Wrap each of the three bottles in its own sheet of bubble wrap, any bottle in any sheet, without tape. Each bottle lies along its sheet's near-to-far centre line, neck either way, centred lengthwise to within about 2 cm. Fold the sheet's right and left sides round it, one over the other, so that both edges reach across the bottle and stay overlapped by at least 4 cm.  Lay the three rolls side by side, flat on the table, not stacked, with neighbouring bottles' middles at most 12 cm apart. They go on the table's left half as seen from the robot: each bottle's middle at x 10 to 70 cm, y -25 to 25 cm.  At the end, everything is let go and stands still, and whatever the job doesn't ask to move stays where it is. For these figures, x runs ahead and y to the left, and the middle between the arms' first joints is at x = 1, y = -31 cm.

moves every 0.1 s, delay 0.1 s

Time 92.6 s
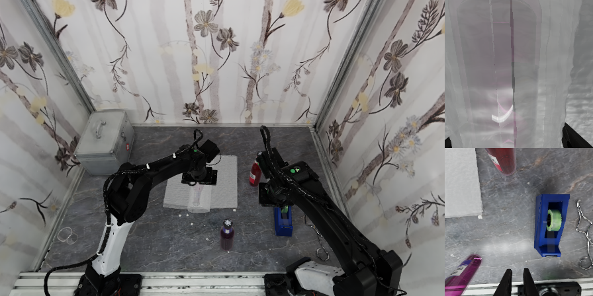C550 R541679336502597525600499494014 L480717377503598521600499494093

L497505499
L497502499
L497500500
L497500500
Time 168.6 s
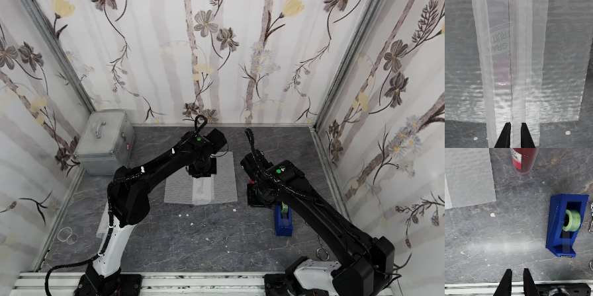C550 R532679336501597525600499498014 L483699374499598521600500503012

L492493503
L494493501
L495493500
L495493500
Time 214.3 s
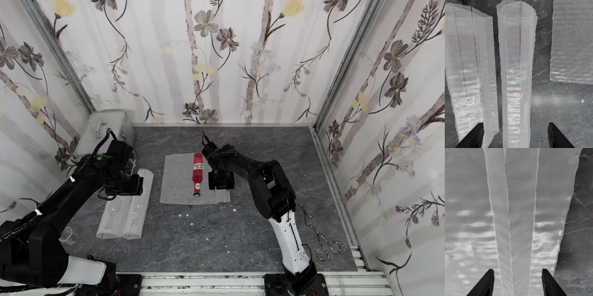C550 R498722370497600503600502508063 L419692351500598522600500502067

R506483502506502497500
R506471503509503497500
R505460506512502498500
R511466505513502499500
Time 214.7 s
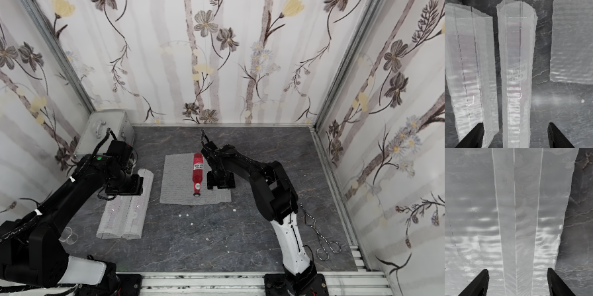C550 R499716371498600510600501507064 L419692351500598522600500502067

R519480502512502499500
R522500500507502498500
R519512504504501498500
R511521509504500499500
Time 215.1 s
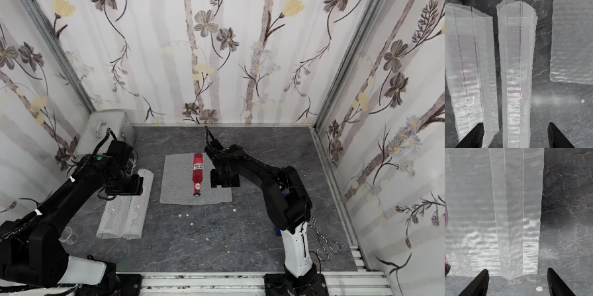C550 R504711369498599516600501506064 L419692351500598522600500502067

R506527509503500499500
R503527503501499498500
R502525501499499497500
R503526497497499496500
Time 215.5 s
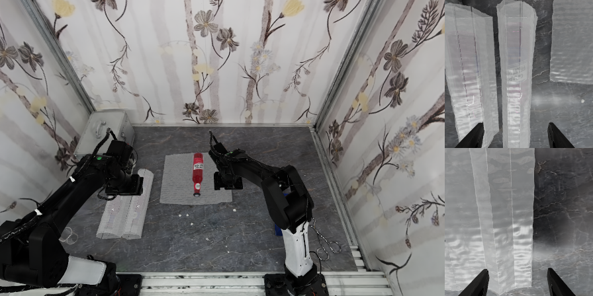C550 R506716369498598518600501506064 L419692351500598522600500502067

R505527495496500496500
R506528493495500495500
R506526494495500496500
R505524494495500496500
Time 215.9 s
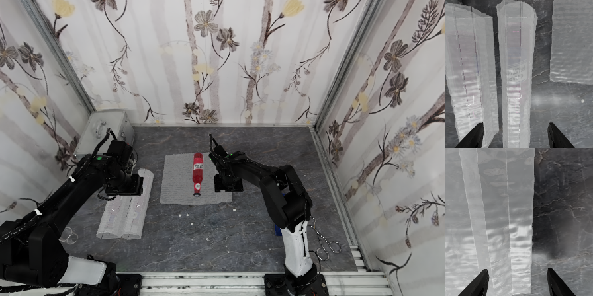C550 R507720368500599515600499506064 L419692351500598522600500502067

R505523494495500496500
R505524493495499496500
R505523493495500496500
R504521494496500496500
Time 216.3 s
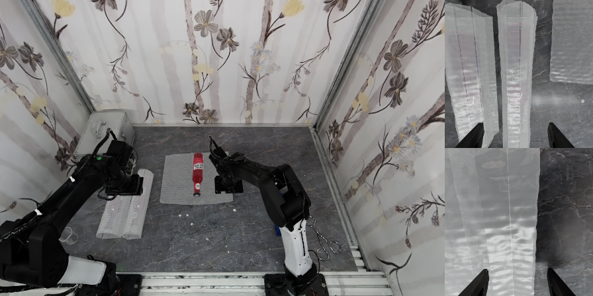C550 R508721367501599514600498506064 L419692351500598522600500502067

R503518495496500497500
R504518495497500497500
R504518496496500497500
R504518495496500497500
R504518495497500497500
R503518495497500497500
R504518495496500497500
R501518495496500497460
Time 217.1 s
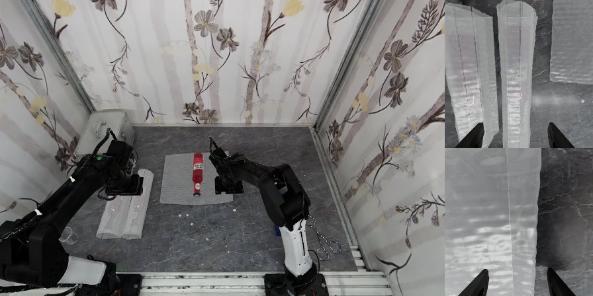C550 R508722367501599513600498506064 L419692351500598522600500502067

R498518495496500497460
R497518495496500496460
R495516495496500497475
R494515494496500497486
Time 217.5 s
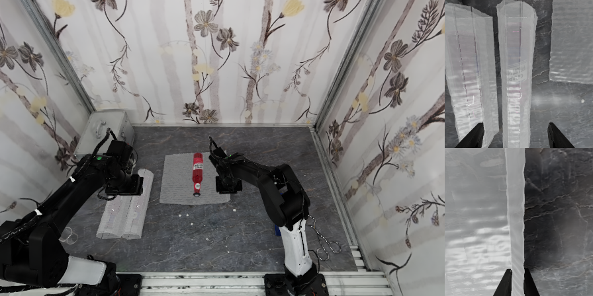C550 R507722368500599515600499506003 L419692351500598522600500502067

R498514494496500496500
R498512494496500497500
R498512494496500497500
R498512494496500497498
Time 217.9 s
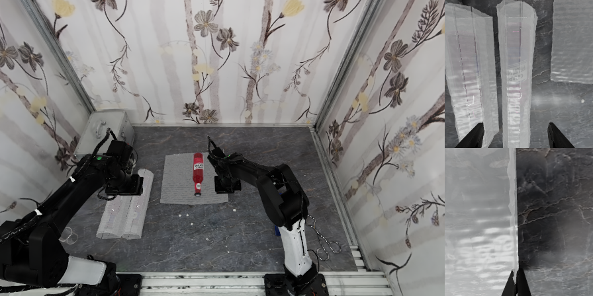C550 R507722368501599515600498506003 L419692351500598522600500502067

R498512494496500497498
R498512494496500497498
R498512494496500497498
R498512494496500497498
R499512494496500498498
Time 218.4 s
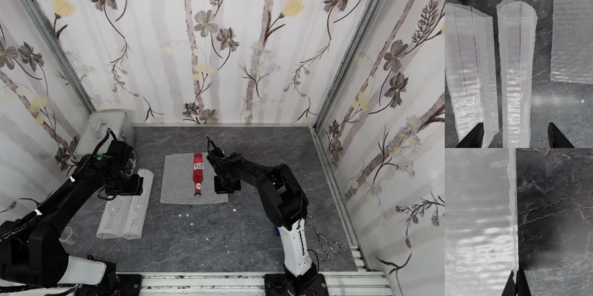C550 R507722368503599515600496506003 L419692351500598522600500502067

R500511495496500499498
R500511495496500500498
R500511494496500500498
R499489497501500503498
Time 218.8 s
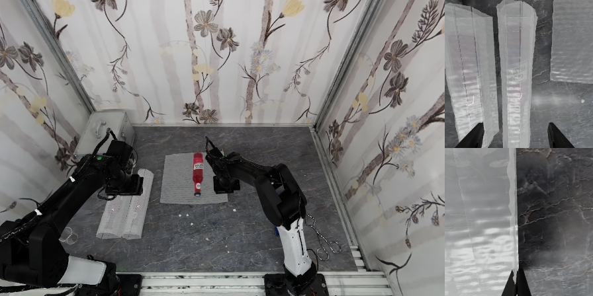C550 R506722368504599515600495506003 L419692351500598522600500502067

R498467500507500505498
R490448500506500505498
R481431499506500505498
R469429501506500504498
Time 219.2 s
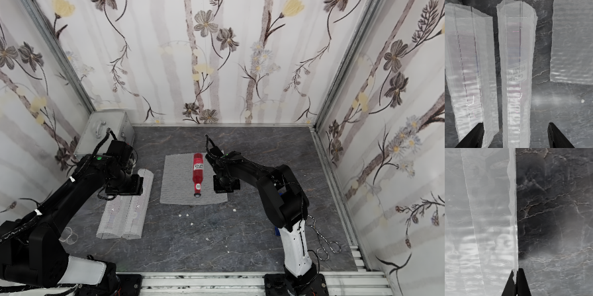C550 R505717367503599515600496506003 L419692351500598522600500502067

R463436500505500503498
R463450500505501502498
R464466501504502500498
R479484503503503498498
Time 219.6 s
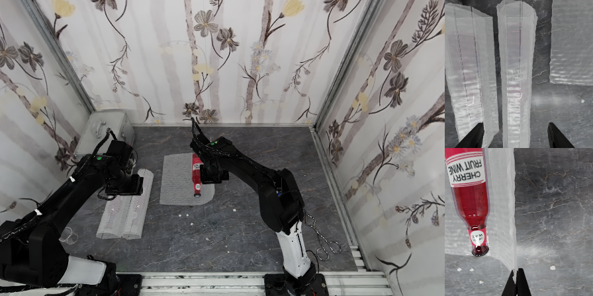C550 R490697366497599517600501508003 L419692351500598522600500502067

R478492504503503498498
R473492505504503498498
R477491507505503499498
R476498507505503500498
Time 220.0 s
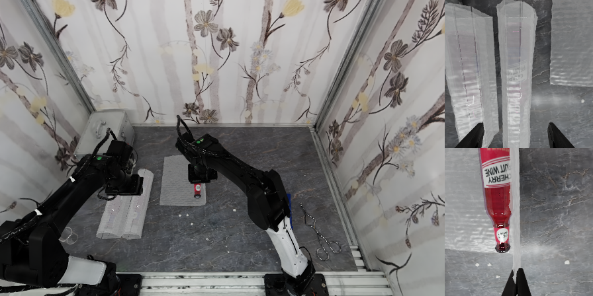C550 R481696364499599515600500508003 L419692351500598522600500502067

R478502508505503499498
R473508509505503500498
R473514508505503500498
R483511509505503499498
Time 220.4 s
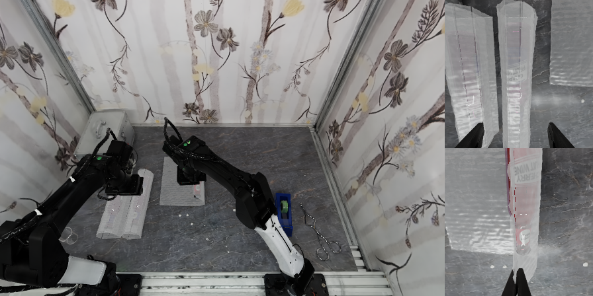C550 R471700364499599515600499508003 L419692351500598522600500502067

R489509509505503500498
R492508509505503501498
R494508510505503501498
R493510510505503501498
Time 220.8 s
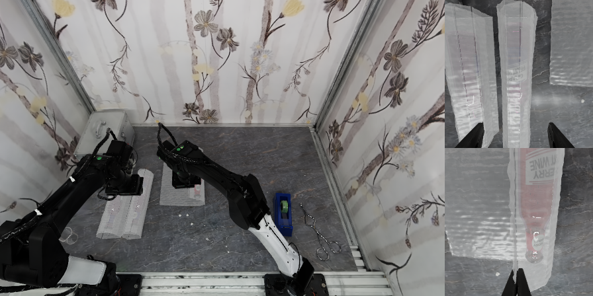C550 R469703363500599515600498508003 L419692351500598522600500502067

R494511510505503501498
R495511510505503501498
R497510510505503501498
R497510510505502501498
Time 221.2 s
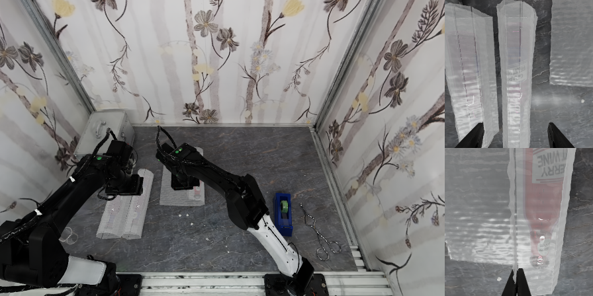C550 R467706363500599515600499508002 L419692351500598522600500502067

R497510510505502501498
R497507510505502501498
R498504510505502501498
R498502510505502501498
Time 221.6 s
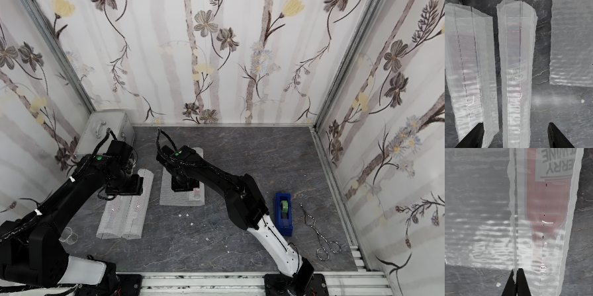C550 R467709363500599515600498508002 L419692351500598522600500502067

R498501510505502501498
R498500510505502501498
R498500510505502501498
R498501510505502501498
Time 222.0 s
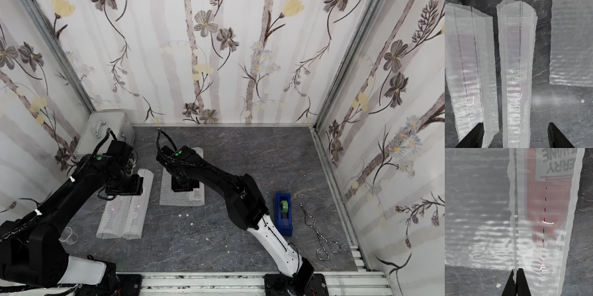C550 R467709363500599515600498508002 L419692351500598522600500502067

R498500510505502501498
R498500510505502501498
R498500510505502501498
R498500510505502501498
R498500510505502501498
R498500509505502501498
R498500509505502501498
R498498509505501501498
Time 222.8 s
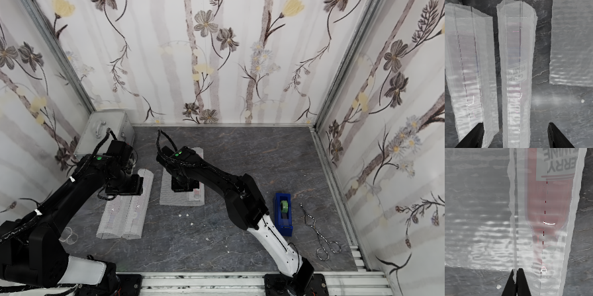C550 R467710363500599516600499507003 L419692351500598522600500502067

R499496509504501501498
R499496509504501500498
R499496509504501500498
R499496509504501500498
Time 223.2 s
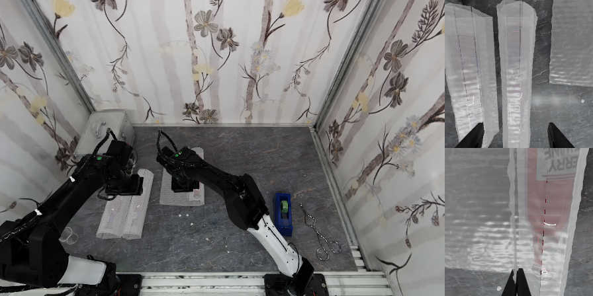C550 R467711364501599516600498506003 L419692351500598522600500502067

R498494508504500501498
R498493508504500501498
R498493508504500501498
R498493508504500501498
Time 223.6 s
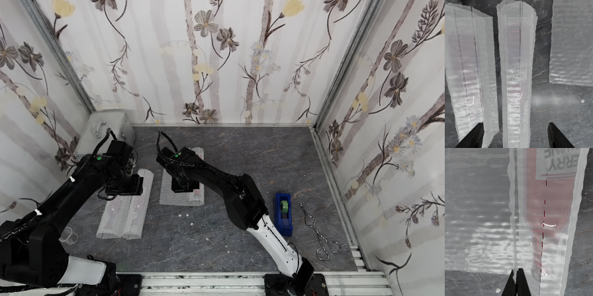C550 R467711364501599516600498506003 L419692351500598522600500502067

R498493508504500501498
R498493508504500501498
R498493508504500501498
R498494508504500501498
R498495507504500501498
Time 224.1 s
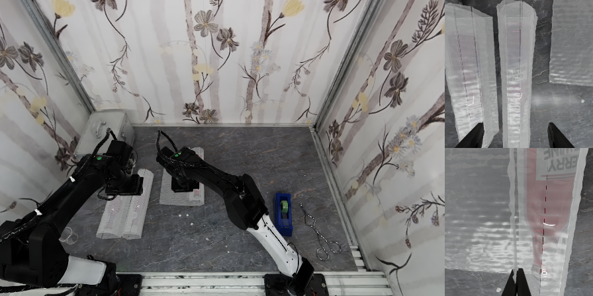C550 R467711364501599516600498506003 L419692351500598522600500502067

R499496507504500501498
R499497506503500501498
R499496506503500501498
R495491506503500501514 L500501500500500500513
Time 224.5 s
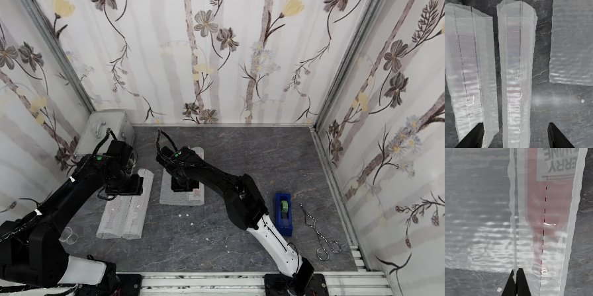C550 R467710364501599516600498506003 L419692351500598522600500502067

R491486506503500501512 L500501500500500500513
R491477503504500501509 L500500500500500500507
R497476492501500498500
R504477483500499496500
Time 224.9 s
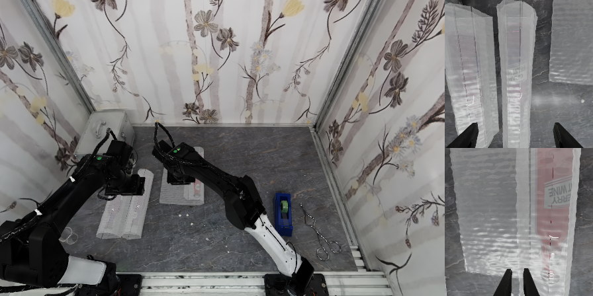C550 R462701370496596529600503505014 L419692351500598522600500502079

R506478481501499495500
R508491481498499495500
R506495484497499497500
R506510487492499498500
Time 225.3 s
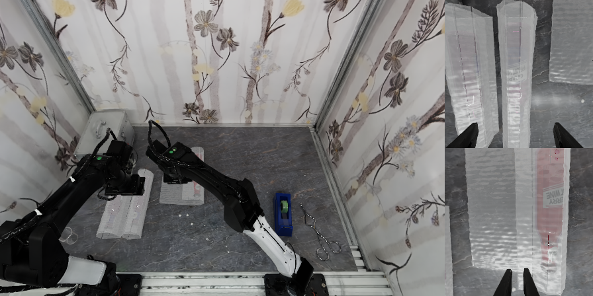C550 R461698369498594533600500505014 L419692351500598522600500502079

R506526487488499498500
R505540487484499498500
R504541485483499498500
R505548485485499498500
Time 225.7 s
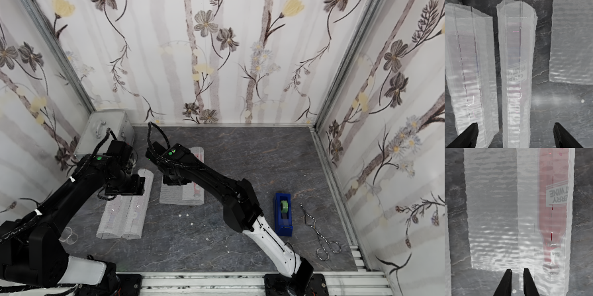C550 R460703369499595531600499505014 L419692351500598522600500502079

R507550485487499499500
R506540485489498500500
R503522488492498502500
R495489492494499505500
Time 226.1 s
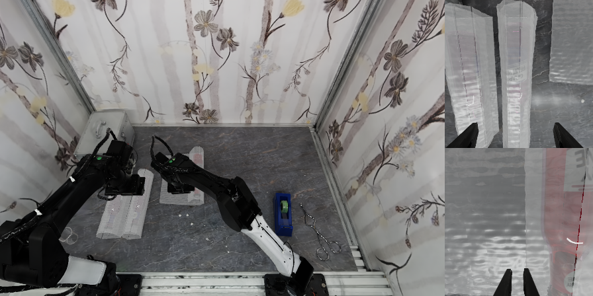C550 R462718367504597525600495505014 L419692351500598522600500502079

R494469491494499504500
R495465489493499503500
R502466485496498500500
R513475478496499495500
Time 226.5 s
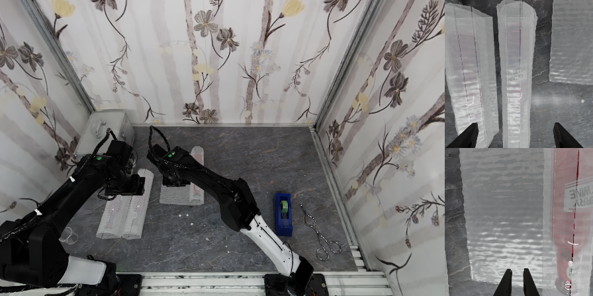C550 R457704371494595532600505505014 L419692351500598522600500502079

R519476478498499493500
R522463480500499496500
R525450483501499499500
R525452486
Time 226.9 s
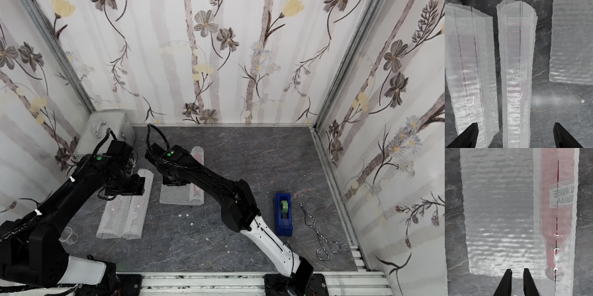C550 R460701369500594533600498505014 L419692351500598522600500502079

R532459490
R541472491495498498500
R548481492493498497500
R550485497492498498500 L513504507498500500500
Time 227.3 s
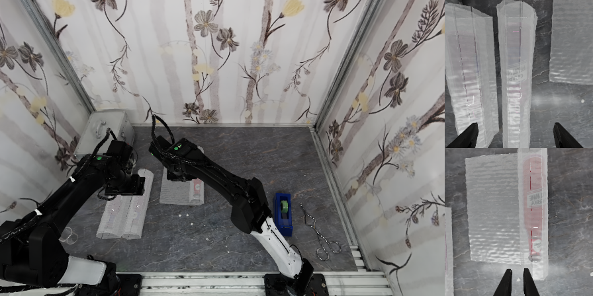C550 R470689369501593536600498503014 L419692351500598522600500502079

R549489497491497500500 L526507513496500500500
R545493495490496501500 L535509518494500500500
R543498492489495502500 L540511519493499500500
R542500490489494503500 L538511517493497500500
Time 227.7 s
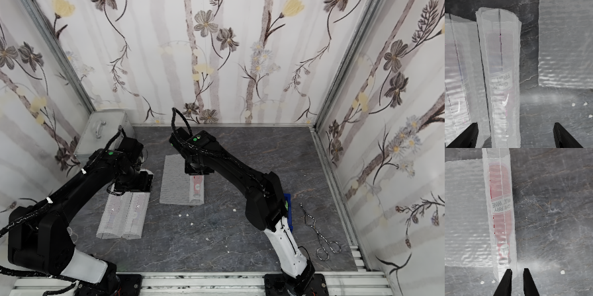C550 R484688373505594533600495501014 L426694356501598519600499499079

R540501488489494503500 L536510514493496500500
R540499487489494504500 L536514513493495500500
R540499487490494505500 L535517512492495501500
R539500485490494505500 L534520512492496501500
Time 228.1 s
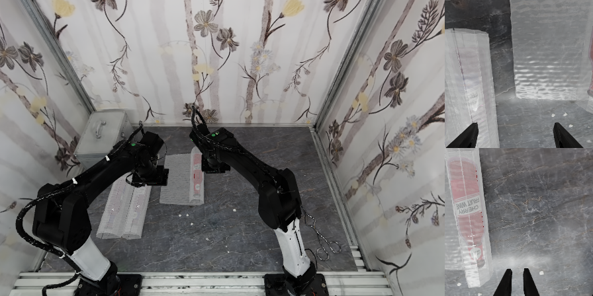C550 R500691374506596526600494501014 L440697363501599514600498501079

R540500485491494505500 L529527511491496501500
R539500485491494505500 L523533510491496501500
R537501484491494505500 L519536509491496501500
R537502483492494505500 L513526505494497501500
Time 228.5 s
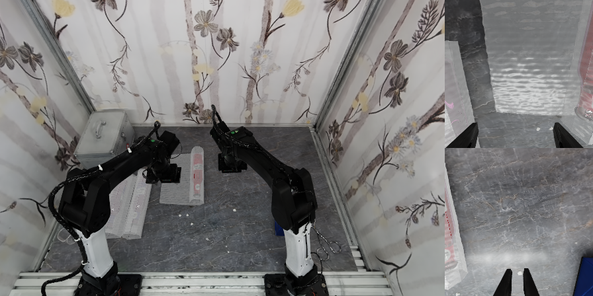C550 R513692375506597523600494501014 L447705368500600507600499504079

R536503482492494506500 L509514502497498500500
R534503481492494506500 L506504500
R521500483493494506500 L505502500
R516500482494494507500 L505502499
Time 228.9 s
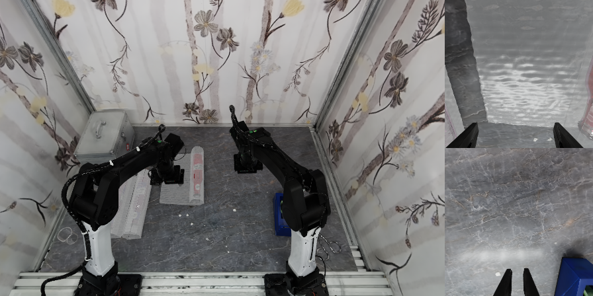C550 R529694375506598519600493500014 L449709369500600504600500506079

R512500481494494507500 L505502499
R512501479493494507500 L504502499
R511499481494495506500 L504502499
R509499482494496506500 L504502499
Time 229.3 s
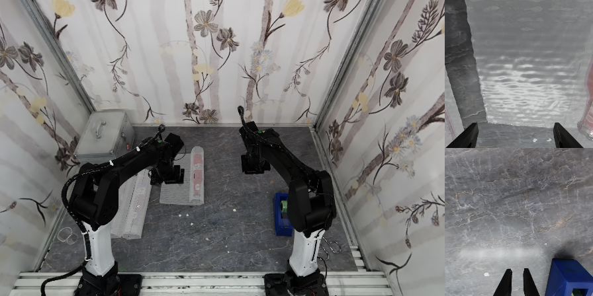C550 R534696375505598517600494502014 L449709369500600504600500506079

R505499481494496506500 L504502499
R503498481495496507500 L504502499
R503498480495496507500 L504502499
R503498480495496507500 L503502498
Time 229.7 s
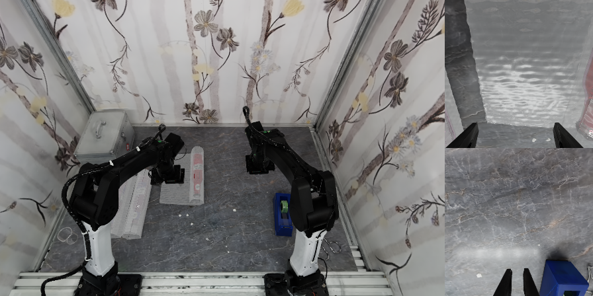C550 R537696375505598517600494503014 L450709369500600505600500506079

R502498481495496506500 L501503498
R499498481495497506500 L499504498
R496498481495497506500 L499504498
R495497481495497507500 L499504498
